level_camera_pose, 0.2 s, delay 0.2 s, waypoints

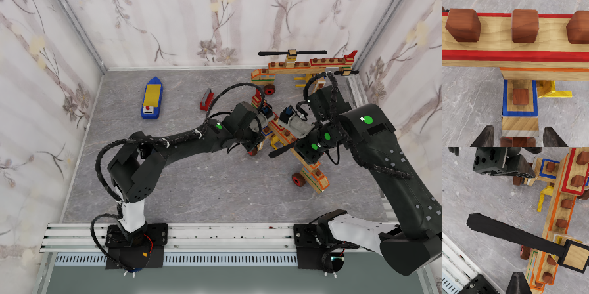R 204 642 327, -24 94 23, 68 0 73, 0. L 113 766 451, 58 71 39, 56 -1 -83, 43. Camera 879, -2 88 47, 100 2 0
R551660332476594523568500573000 L528692363558571539556499417043

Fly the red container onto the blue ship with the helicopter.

R551660332476594523568499573000 L532696365558571540556500417043
